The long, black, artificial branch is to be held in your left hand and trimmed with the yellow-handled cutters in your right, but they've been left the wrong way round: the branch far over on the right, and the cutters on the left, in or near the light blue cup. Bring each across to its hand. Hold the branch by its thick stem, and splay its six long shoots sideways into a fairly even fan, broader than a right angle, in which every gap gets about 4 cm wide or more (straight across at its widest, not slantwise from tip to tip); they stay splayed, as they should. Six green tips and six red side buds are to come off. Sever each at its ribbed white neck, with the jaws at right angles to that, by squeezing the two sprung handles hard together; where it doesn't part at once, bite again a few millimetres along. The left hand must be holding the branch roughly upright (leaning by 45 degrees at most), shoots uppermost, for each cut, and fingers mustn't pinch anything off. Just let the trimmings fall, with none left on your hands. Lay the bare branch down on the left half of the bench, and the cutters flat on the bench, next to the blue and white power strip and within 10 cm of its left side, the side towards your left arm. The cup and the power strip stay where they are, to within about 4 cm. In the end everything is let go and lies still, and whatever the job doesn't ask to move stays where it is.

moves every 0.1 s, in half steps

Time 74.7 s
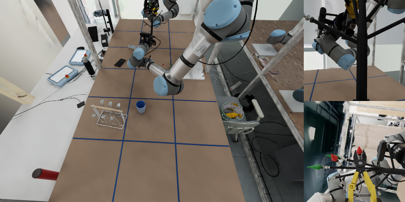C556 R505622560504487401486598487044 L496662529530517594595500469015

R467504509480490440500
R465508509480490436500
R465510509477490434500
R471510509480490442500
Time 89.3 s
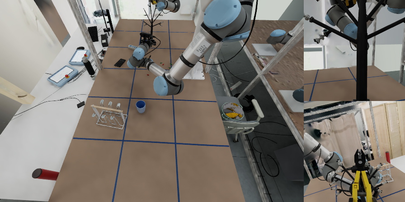C556 R502610567482527406406524525031 L496662529530517594595500469016

R502502500500500500514
R502502500500500500520
R500500500500500500520
R503504506500500500518
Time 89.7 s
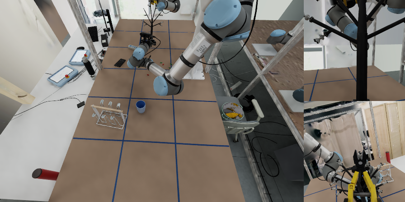C556 R502610567482527406406524525047 L496662529530517594595500469016

R505506512500500500505
R510512525
R516516537
R516516541
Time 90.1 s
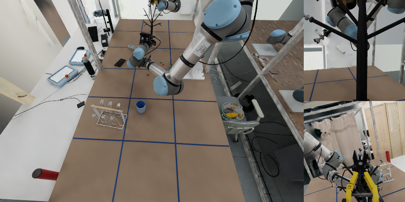C556 R504612569482527406406524525051 L496662529530517594595500469016

R514514539
R509510529
R506506520
R503502512
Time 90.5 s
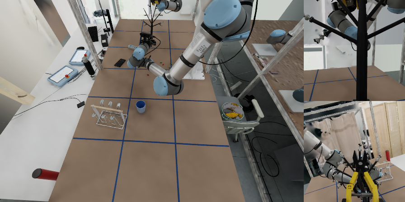C556 R505613573482527406406524525050 L496662529530517594595500469016

R501500506
R500500504
hold
hold
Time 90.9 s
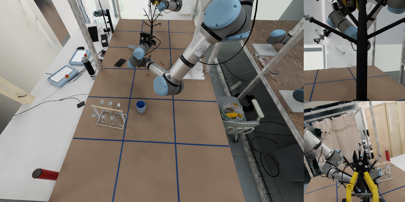C556 R505614574482527406406524525050 L496662529530517594595500469016

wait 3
R502512518 L498500484
R503526536 L499498468
R507556568 L498506438496498500490
R507584592500504500500 L495512412492496501490
R491610589504518496500 L494536398480490500490
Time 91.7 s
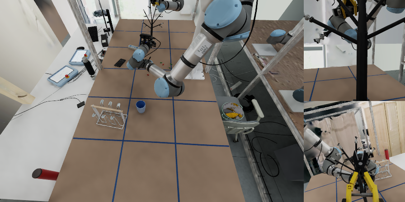C556 R506619580481527406406523525050 L496663523529518594595500470016

R474628579507532493500 L493556388468484497490
R453640557511548489500 L493574386457478496490
R439648538515560487500 L493586386449474497490
R430652527519568486500 L493594384447472495490
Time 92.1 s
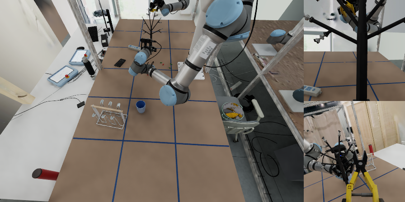C556 R501635588466531411413526542050 L495671509522533592598494479016

R424656521521572484500 L493598384445472495490
R422658520521576484500 L493600384443472495490
R422658520523576484500 L493600382443472495490
R421658518523576484500 L493600382443472495490
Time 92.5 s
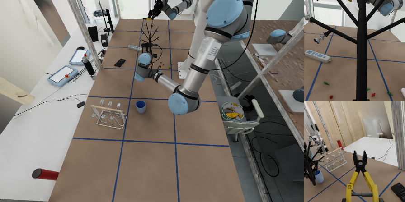C556 R491653590443541429433527569050 L494683496512553584599489492016

R423656518523576484500 L493600382443472495490
R425656517521576484500 L495600382443472495490
R425654517521576486500 L495600382443472495490
R425654515521576486500 L497600382443472495490
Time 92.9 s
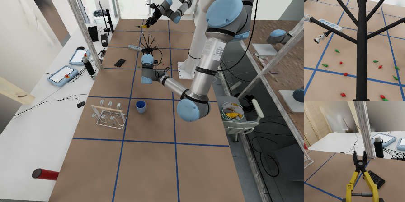C556 R481671592427551454461524589050 L493695482504571570599487507016

R425656517521576486500 L497600382441472496490
R425654515521576486500 L497600382441472496490
R425654515521576484500 L499600382441472496490
R427652515521576484500 L499598382443472495490
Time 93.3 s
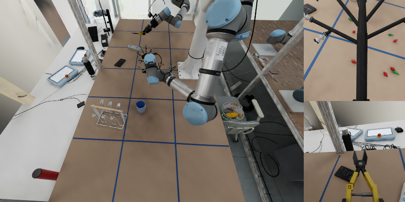C556 R471690595421558483493518598050 L492707468498586551597489522016

R427652515521576484500 L499598382443472495490
R427652515519576484500 L499598382443472495490
R427652513519576486500 L497598382443472495490
R429652513519574486500 L497600390447474495490
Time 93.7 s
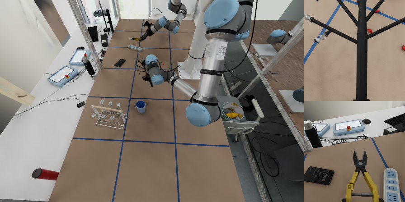C556 R462709596424564513525510596050 L491719454495596529593494536016

R431650513519572486500 L498602398449476497490
R447650511515558488500 L499610424464482498490
R459652510513544491500 L501618446474488499490
R475634507508528495500 L501608468484492500490
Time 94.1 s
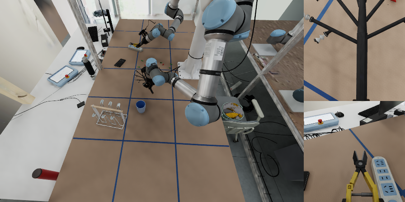C556 R455727598434566536549502587050 L491732444494599512590500544016

R486618503506516497500 L500596484492496499490
R496584500504508498500 L501568492
R500556498 L500544496
R502532496 L500524498
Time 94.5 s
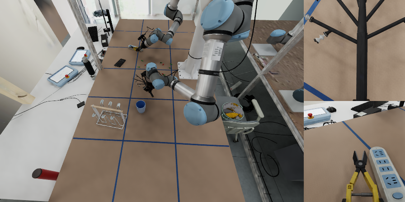C556 R454738599437566540553500585050 L491741442495599509589501545016

R502518496 L500512500
R502510496 L500506502
R504506496
R504504496
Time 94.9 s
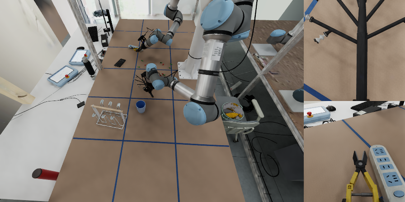C556 R454739598437566541554499584050 L491742443495599509589501545016

hold
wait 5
R498506500 L500504500
R496514498500500502500 L500508500
R495532494 L500522500
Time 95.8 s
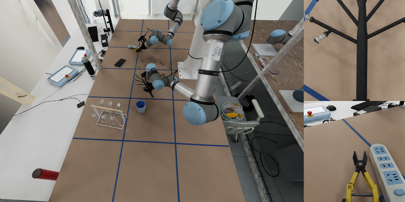C556 R454740598437566541553499585050 L491743443495599509589500545016

R495550490500500504500 L500532500
R497556490 L500542500
R497560492 L500546498
R500550496 L500542498
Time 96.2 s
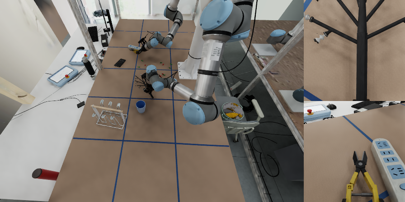C556 R453746597436565541553500584050 L491747443495599509589501545016

R500542498 L500536498
R500528498 L500526500
R500518498 L500516500
R500510498 L500510500
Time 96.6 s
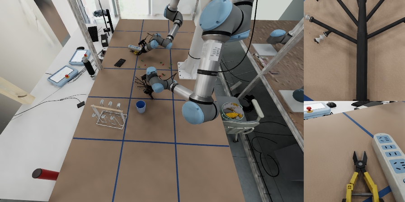C556 R453750597436565541553500584050 L491751443495599509589501545016

R500506500 L500506500
hold
hold
R500502500500500500515 L500502500500500500527
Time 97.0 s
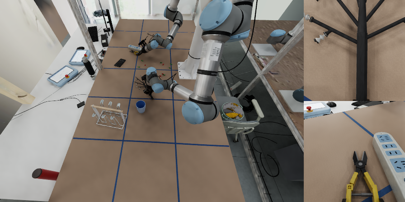C556 R453751597436565541553500585050 L491751443495599509589500545016

R500502500500500500515 L500502500500500500527
R500502500500500500515 L500502500500500500527
R500502500500500500515 L500502500500500500527
R500494500500500500505 L502496500500500500517
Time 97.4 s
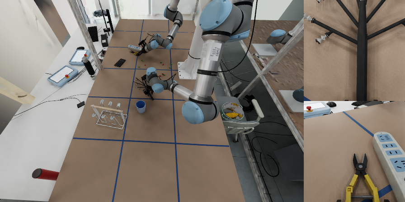C556 R453751597436565541553500585066 L491752443495599509589501545039

R500488500 L502490500
R500462500 L500466500
R500438500 L500442500
R506402497 L500404498500500500510
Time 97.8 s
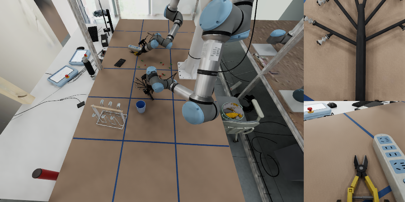C556 R454749596436565540553500585066 L491750443495599509589500545042

R510372497 L500374498500500500510
R519346492 L500350498500500500510
R525328488 L500336498500500500510
R525340490 L500352498
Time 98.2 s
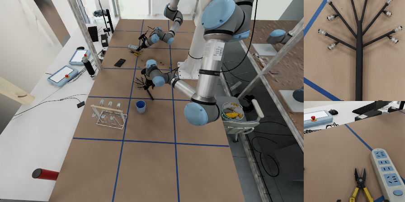C556 R456731594436565540553500585066 L491732443495599509589500545052

R523358490 L502372496
R518400496 L502412496
R510436499 L502444496
R504464500 L502468498
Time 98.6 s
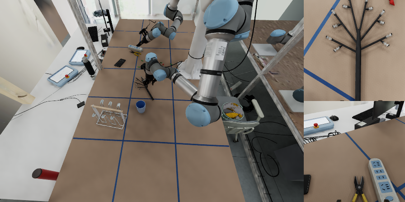C556 R458718593436565541553500585066 L491720443495599509589500545052

R502480502 L500484498
R500488502 L500490498
R498492502 L500496498
R498494502
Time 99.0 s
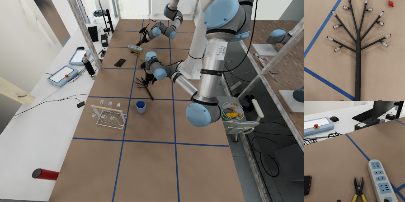C556 R458716593436565541553500585066 L491719443495599509589500545052

R498496502
hold
hold
hold
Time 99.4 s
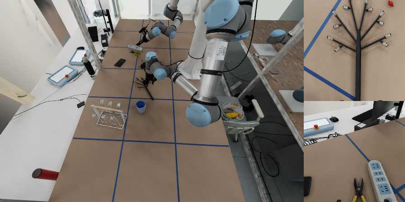C556 R458716594436565541553500584066 L491719442495599509589500545052

hold
hold
hold
hold
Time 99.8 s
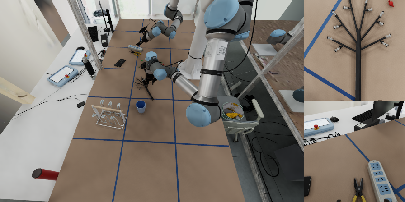C556 R458716594436565541553500584066 L491719443495599509589500545052

hold
hold
hold
hold
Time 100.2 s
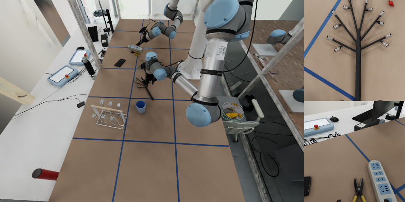C556 R458716594436565541553500585066 L491719443495599509589500545052

hold
hold
hold
hold
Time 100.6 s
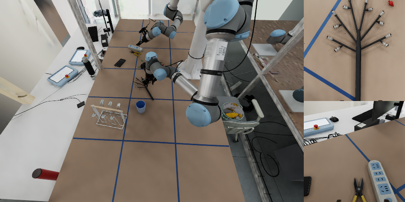C556 R458716594436565541553500584066 L491719443495599509589500545052

done
